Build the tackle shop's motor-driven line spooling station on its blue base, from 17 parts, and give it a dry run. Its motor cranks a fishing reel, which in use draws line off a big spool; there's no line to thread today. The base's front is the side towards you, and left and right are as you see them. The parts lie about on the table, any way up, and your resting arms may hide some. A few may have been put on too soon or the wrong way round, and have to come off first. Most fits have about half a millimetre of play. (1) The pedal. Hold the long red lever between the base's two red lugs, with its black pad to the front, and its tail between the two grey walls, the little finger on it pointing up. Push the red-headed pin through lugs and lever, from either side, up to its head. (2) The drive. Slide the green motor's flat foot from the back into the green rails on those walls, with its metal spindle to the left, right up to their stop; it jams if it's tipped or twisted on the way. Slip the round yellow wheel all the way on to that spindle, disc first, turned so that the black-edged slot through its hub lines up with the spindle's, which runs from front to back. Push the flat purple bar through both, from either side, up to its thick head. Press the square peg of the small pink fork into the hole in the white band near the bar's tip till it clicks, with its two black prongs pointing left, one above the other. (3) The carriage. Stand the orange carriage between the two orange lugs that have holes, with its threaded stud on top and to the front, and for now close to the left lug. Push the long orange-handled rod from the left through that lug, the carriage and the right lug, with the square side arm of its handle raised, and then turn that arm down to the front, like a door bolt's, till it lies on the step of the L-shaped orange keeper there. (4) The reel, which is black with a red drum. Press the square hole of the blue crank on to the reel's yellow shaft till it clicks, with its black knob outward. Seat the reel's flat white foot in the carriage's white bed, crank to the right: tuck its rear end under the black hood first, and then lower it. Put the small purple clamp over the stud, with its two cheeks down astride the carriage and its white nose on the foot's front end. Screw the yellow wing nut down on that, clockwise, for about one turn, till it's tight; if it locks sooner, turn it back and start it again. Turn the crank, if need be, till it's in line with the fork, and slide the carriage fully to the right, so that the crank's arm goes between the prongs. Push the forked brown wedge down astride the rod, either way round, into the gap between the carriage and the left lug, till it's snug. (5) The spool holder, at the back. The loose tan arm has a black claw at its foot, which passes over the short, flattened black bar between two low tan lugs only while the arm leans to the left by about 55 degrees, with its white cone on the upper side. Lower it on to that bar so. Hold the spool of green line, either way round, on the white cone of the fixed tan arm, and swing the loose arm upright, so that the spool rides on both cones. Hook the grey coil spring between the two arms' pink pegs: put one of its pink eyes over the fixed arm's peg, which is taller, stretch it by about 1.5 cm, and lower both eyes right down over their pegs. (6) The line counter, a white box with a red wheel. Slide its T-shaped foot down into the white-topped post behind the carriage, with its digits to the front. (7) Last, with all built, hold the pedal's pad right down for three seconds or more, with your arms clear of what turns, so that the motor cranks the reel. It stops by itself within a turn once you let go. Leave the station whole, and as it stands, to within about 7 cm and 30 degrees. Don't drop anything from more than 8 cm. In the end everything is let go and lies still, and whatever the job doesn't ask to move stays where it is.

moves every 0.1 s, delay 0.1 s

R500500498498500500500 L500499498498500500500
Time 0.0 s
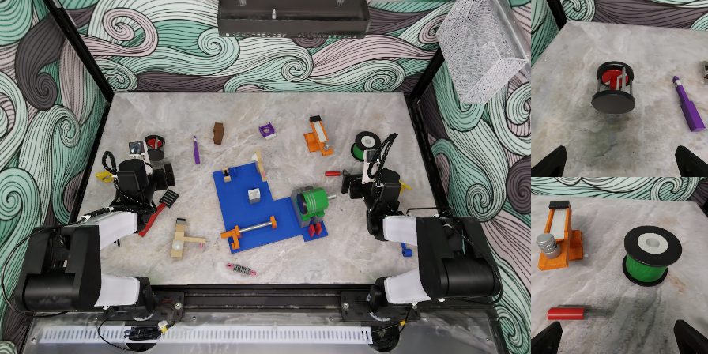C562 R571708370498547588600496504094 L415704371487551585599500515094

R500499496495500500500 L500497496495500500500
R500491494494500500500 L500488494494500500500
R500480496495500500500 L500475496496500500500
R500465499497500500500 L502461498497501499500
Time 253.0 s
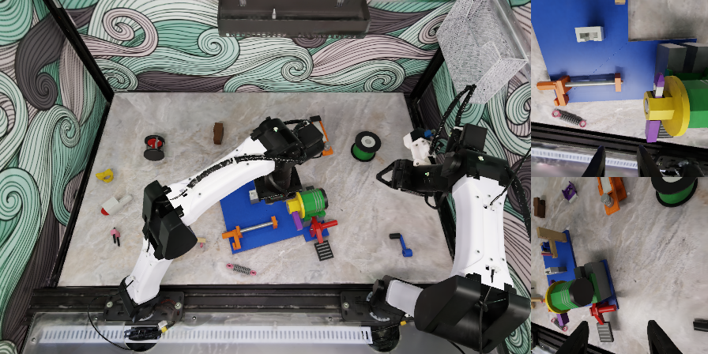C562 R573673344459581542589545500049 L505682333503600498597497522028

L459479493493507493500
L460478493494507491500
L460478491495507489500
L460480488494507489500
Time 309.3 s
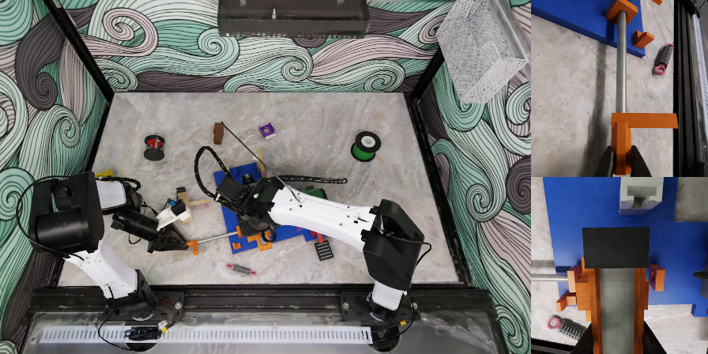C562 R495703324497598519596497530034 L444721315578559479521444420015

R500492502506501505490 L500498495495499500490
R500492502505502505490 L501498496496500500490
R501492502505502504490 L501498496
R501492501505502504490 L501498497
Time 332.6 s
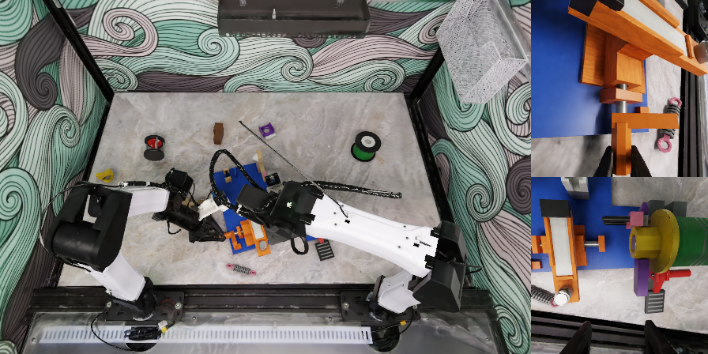C562 R516683319510595529594481528045 L470720321575562478524443422015

R548502514495497487500 L512496509503500494490
R550503514494497487500 L512496509503500494490
R535502509496497490500 L512496509503500494490
R535503506495497491500 L512496509503500494490
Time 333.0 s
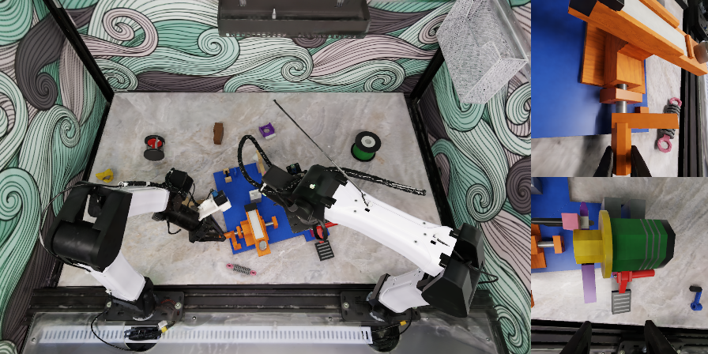C562 R529683323518595526593475528045 L470720321575562478524443422015

R539504504494498491500 L512496509503500494490
R548504506492499490500 L512496509503500494490
R537503503493499492500 L512496509503500494490
R535504499492498492500 L512496509503500494490
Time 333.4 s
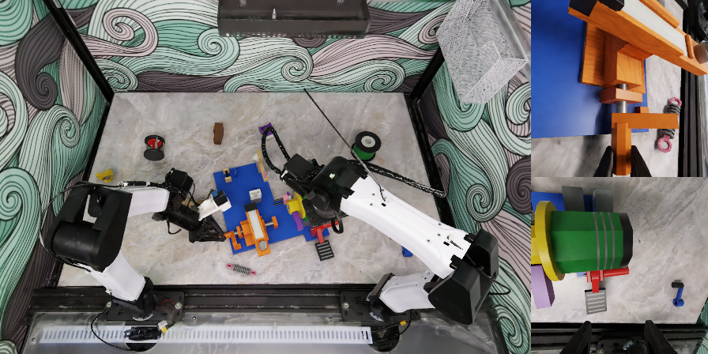C562 R540683326523595522592472527045 L470720321575562478524443422015

R538505496491498492500 L512496509503500494490
R547506495489499492500 L512496509503500494490
R537504495491499493500 L512496509503500494490
R535505490490497494500 L512496509503500494490
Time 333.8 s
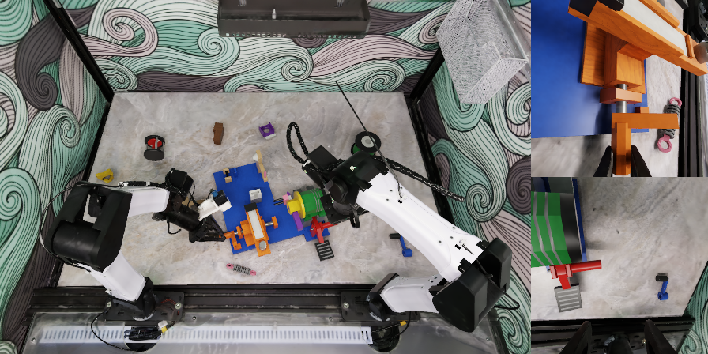C562 R552684326527595516592469526045 L470720321575562478524443422015

R537506487489497494500 L512496509503500494490
R545507484487499494500 L512496509503500494490
R534505487489499495500 L512496509503500494490
R531505483488498496500 L512496509503500494490
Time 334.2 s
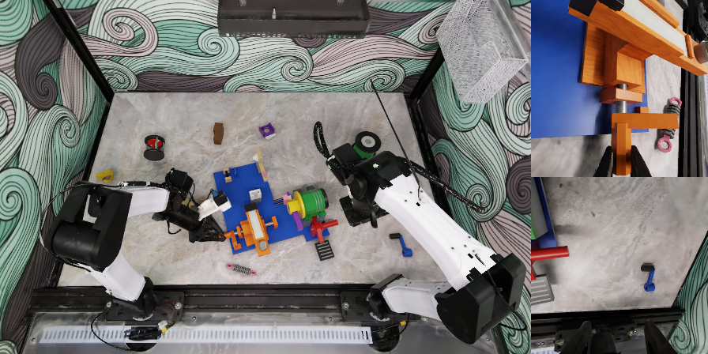C562 R563685324530595510591468526045 L470720321575562478524443422015

R532507479486497496500 L512496509503500494490
R540508474484499497500 L512496509503500494490
R530506478487498497500 L512496509503500494490
R527506476487498499500 L512496509503500494490
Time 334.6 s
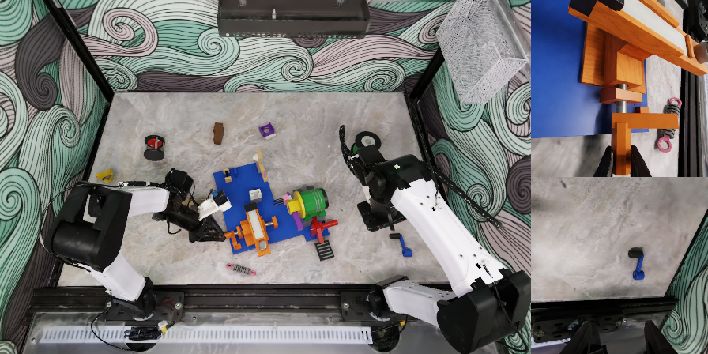C562 R576686318532595500591469526045 L470720321575562478524443422015

R527508472486498500500 L512496509503500494490
R533510467484500501500 L512496509503500494490
R531514464483501504500 L512496509503500494490
R528518465482502507500 L512496509503500494490
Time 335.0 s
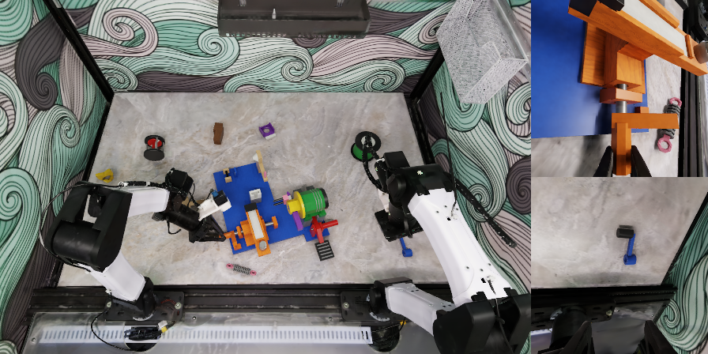C562 R585688311531595492593471524045 L470720321575562478524443422015

R520517471484500508500 L512496509503500494490
R515522490488502510500 L512496509503500494490
R513527508493503512500 L512496509503500494490
R515533519495507513500 L512496509503500494490
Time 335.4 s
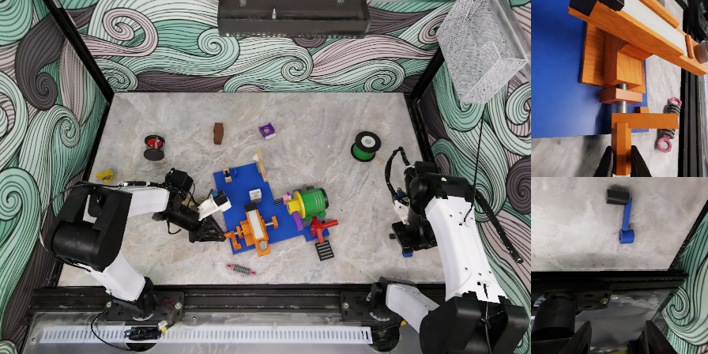C562 R592693305525595481596479520045 L470720321575562478524443422015

R513536522496506512500 L512496509503500494490
R509533521497504511500 L512496509503500494490
R506528518497503510500 L512496509503500494490
R504524514497502509500 L512496509503500494490
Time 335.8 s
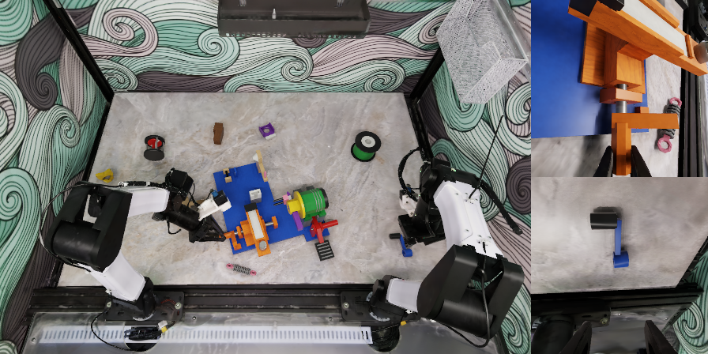C562 R597702311515596476599488512045 L470720321575562478524443422015

R502518510497502507500 L512496509503500494490
R502515506497501507500 L512496509503500494490
R501513503496502507500 L512496509503500494490
R501512501495502507500 L512496509503500494490
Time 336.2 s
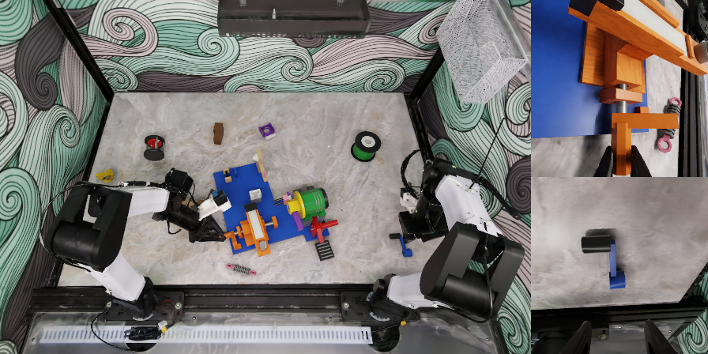C562 R600708314510596475599492509045 L470720321575562478524443422015

R501512500494502506500 L512496509503500494490
R501511500495501506500 L512496509503500494490
R501510500495502506500 L512496509503500494490
R501509501495501506500 L512496509503500494490
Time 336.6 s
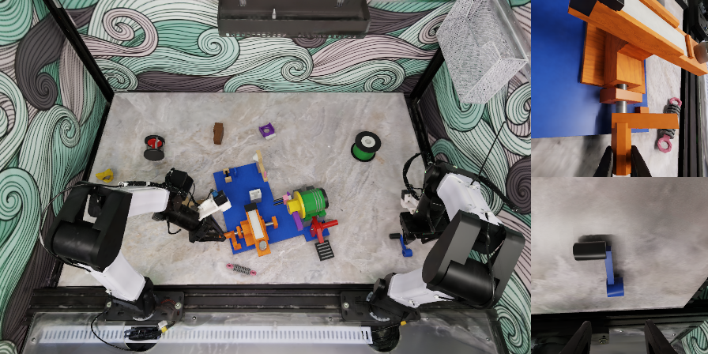C562 R601711314507596472600494506045 L470720321575562478524443422015

R499507500496501505500 L512496509503500494490
R498504501497500505500 L512496509503500494490
R498502500497500504500 L512496509503500494490
R497502499497500504500 L512496509503500494490
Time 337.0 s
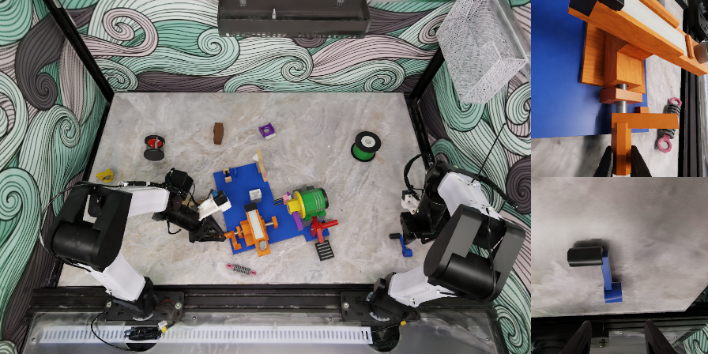C562 R601712314506596471600495506045 L470720321575562478524443422015

R497502499497500504500 L512496509503500494490
R497502499497500504500 L512496509503500494490
R498501499497500504500 L512496509503500494490
R498500498497500503500 L512496509503500494490
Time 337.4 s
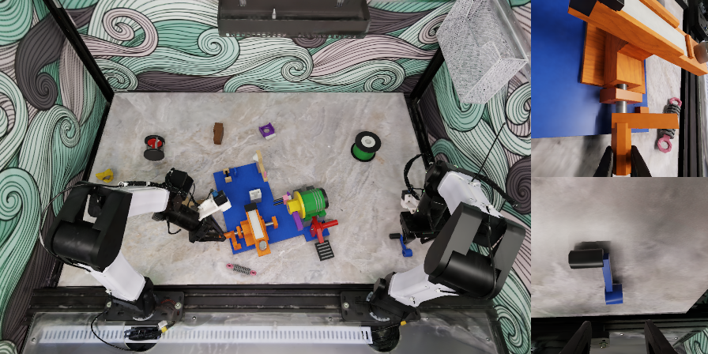C562 R601712315505595471600497505045 L470720321575562478524443422015

R498500497498500502500 L512496509503500494490
R498499497 L512496509503500494490
R498500497 L512496509503500494490
R499500498 L512496509503500494490
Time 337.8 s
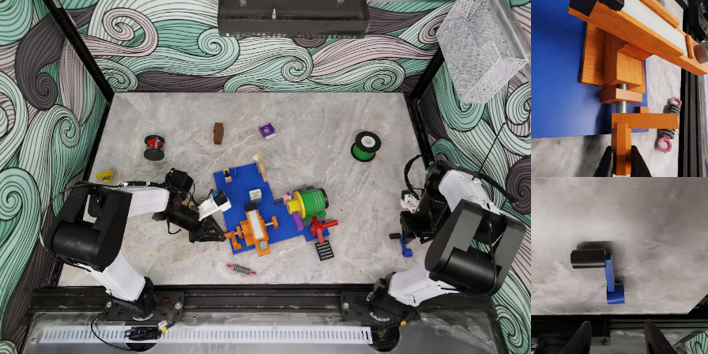C562 R601712315503595469600499506045 L470720321575562478524443422015

L512496509503500494490
L512496509503500494490
L512496509503500494490
L512496512505501494490
L512495515507502494490
L512495518509502494490
L512495521511503493490
L512495522512503493490
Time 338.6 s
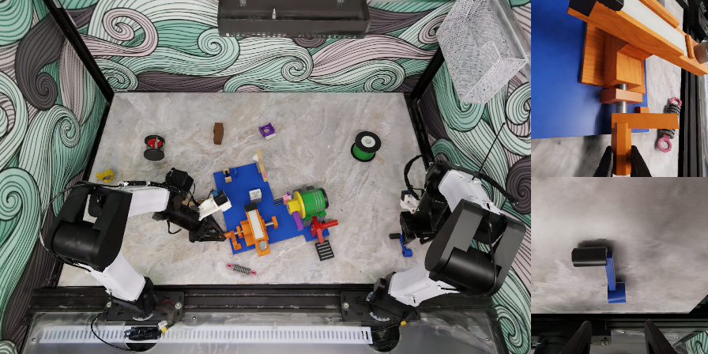C562 R601712315503595469600499506045 L470720321575562478524443422015

L512494522512503493490
L513494522513502492490
L513494522513502492490
L513494522513502492490
L512494522513502492490
L513494522512502492490
L512494521512502493490
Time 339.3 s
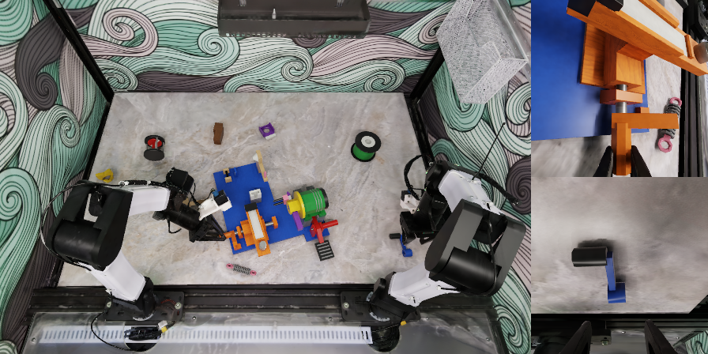C562 R601712315503595469600499506045 L471720321575562477523443421015

L510494519511501493490
L508494519511501493490
L508494519511501493490
L508494518511501494490
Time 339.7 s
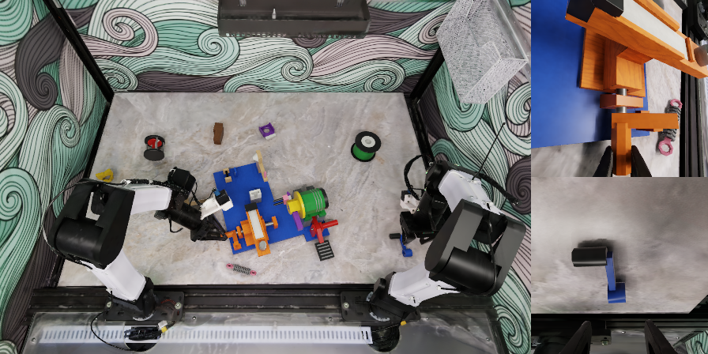C562 R601712315503595469600499506045 L472721321575562476523442422016

L507494518512501494490
L507494518512501494490
L506495514509501496490
L506496510506501497490
L505496507504501498490
L505497504502501499490
L504497503
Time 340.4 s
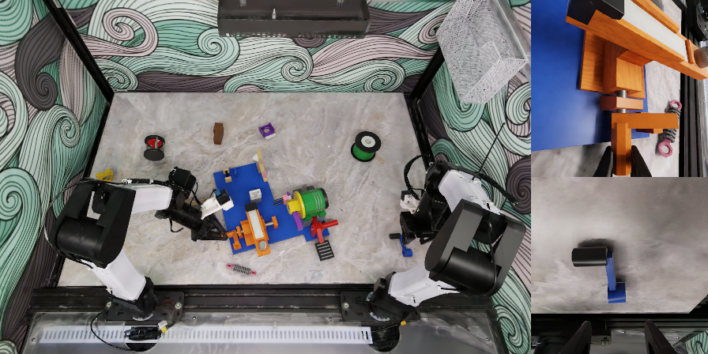C562 R601712314503595469600499506045 L472720321575562476523442422016

L505497504503501499490
L506496505503501498490
L507496505504501498490
L507496505504501498490
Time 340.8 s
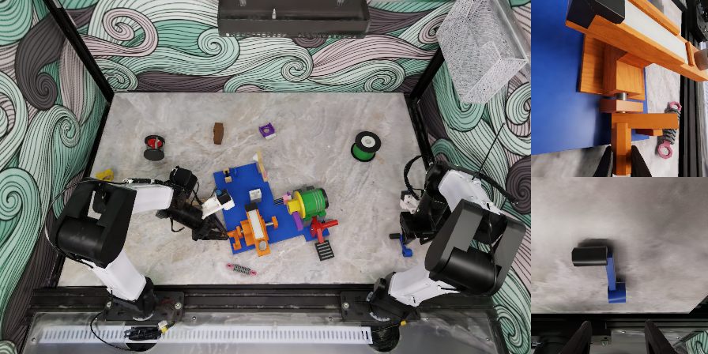C562 R601712314503595469600499506045 L472720322575562476523442422016

L506496505504501498490
L506496505504501498490
L506496505504501498490
L506496505504501498490
L506496505504501498490
L506496505504501498490
L506496505504501498490
L506496505504501498490
L506496505504501498490
L506496505504501498490
R500503499499501500500 L504498507507501500490
R501506498 L503500508511500503490
R501508497498502500500 L501502509515500506490
R501510497498503500500 L499504511518499508490
